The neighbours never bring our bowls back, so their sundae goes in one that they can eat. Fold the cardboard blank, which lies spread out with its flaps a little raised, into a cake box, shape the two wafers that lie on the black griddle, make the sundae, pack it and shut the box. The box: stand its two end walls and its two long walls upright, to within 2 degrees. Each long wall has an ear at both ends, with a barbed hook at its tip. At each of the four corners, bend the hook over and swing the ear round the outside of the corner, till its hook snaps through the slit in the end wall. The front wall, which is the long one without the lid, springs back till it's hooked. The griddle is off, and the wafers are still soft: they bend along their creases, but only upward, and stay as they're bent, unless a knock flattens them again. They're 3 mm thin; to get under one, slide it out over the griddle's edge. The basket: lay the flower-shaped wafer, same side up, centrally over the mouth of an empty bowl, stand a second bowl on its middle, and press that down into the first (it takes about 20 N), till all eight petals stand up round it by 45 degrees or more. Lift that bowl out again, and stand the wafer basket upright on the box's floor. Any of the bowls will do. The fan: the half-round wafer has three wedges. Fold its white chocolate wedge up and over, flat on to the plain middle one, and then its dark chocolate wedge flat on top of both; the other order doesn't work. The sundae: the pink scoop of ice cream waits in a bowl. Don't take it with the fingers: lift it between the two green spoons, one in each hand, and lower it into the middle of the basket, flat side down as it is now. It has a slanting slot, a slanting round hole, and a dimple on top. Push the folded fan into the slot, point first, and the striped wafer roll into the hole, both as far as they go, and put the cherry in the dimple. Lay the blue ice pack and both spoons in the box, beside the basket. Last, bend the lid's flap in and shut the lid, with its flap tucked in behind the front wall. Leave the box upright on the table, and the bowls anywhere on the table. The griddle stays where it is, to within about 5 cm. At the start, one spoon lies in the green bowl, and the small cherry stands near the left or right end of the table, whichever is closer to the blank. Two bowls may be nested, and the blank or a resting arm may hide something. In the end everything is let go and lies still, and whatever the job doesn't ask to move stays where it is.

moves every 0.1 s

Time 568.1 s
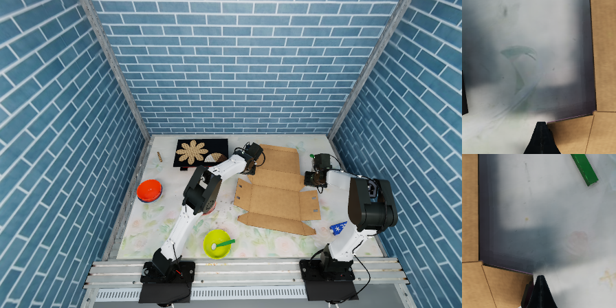C550 R604715387510588547598498482000 L521715403503588548599505485000

R518487482500499504500 L484488487497504496500
R520477475 L480469484498503496500
R504468463497498501514 L489446475500502495514
R488465453494498501512 L499436461499502495512
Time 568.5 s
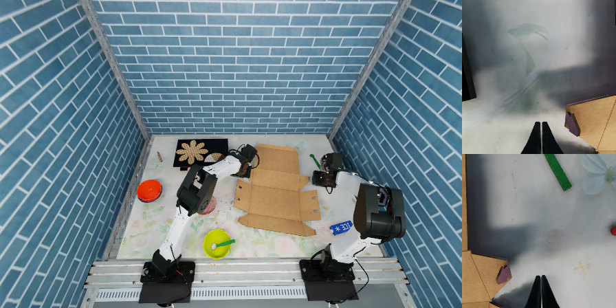C550 R609707383508586550598501481007 L515712398505590544599503483008

R480480444488498502539 L505452448494502498539
R477498438483499502529 L506474441488501500530
R479512439480500502516 L503493441485501502516
R481517438479501503530 L496503440483500503530
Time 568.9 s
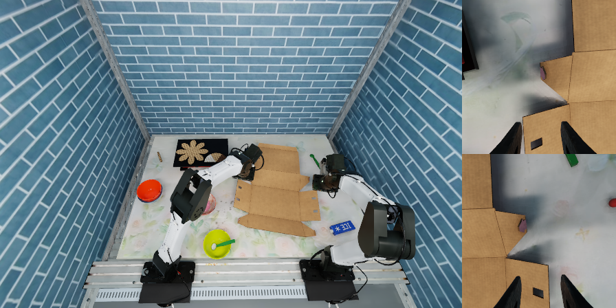C550 R603702370505591542599501485048 L519705385507592537598501480049

R482513439480502503530 L494500440483499503530
R484509442482503502516 L495492444485498502516
R483513443483503502522 L498493446486498501522
R484519444482503502522 L498499447486499501522
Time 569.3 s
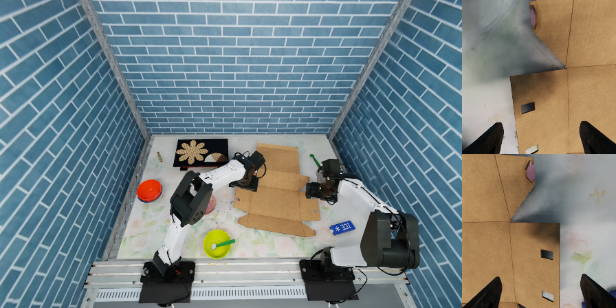C550 R597704357502596529599502485086 L519707372503597524598501481086

R489518454485503501511 L495501457488499501512
R495521467489503500500 L495508470492498501500
R499522479493503499500 L497510481495498500500
R500524484495502499500 L498512486497498500500
